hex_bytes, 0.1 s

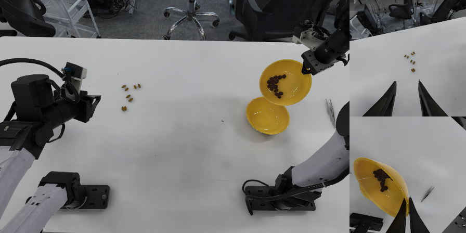R 412 532 440, 1 98 21, 90 -10 42, 4. L -252 531 345, 29 59 76, 93 0 -36, 40. Camera 715, -1 89 46, 100 1 0

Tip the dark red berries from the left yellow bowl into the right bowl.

7C27CA7F97498227D6FFF80080080080080080090D
